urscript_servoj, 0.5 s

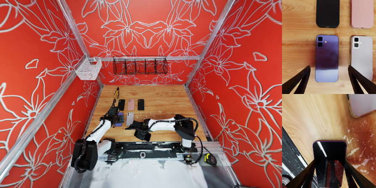R joints 74 108 70 -40 1 5, 110 58 17, 7 17 -98, 93 -37 0, 71. L joints -7 62 29 -31 -3 -10, 239 276 47, 44 -3 -90, 3 -100 4, 92. Camera -142 51 867, 65 0 -76, -1 -100 -1
servoj([1.2997, 1.8895, 1.2167, -0.7056, 0.0114, 0.0863]) # right
rq_move(62) # right
servoj([-0.1143, 1.0799, 0.5072, -0.5479, -0.0437, -0.1707]) # left
rq_move(4) # left

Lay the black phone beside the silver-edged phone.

servoj([1.0501, 1.5395, 1.0231, -0.5221, -0.2173, 0.4009]) # right
rq_move(94) # right
servoj([-0.1189, 0.9418, 0.3862, -0.0888, 0.5048, -0.7809]) # left
rq_move(0) # left
